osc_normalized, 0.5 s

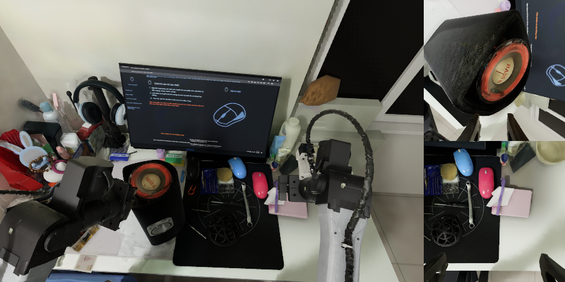R 276 -273 311, 50 0 -87, 1 -100 1, 93. L 205 162 356, 63 -18 -76, 72 -23 65, 29. Camera -52 -37 872, 66 1 -75, 5 -100 2

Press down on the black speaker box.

[0.000, 0.000, 0.000, 0.000, 0.000, 0.000, -1.00, -0.002, -0.007, 0.002, -0.003, -0.008, -0.007, 0.39]
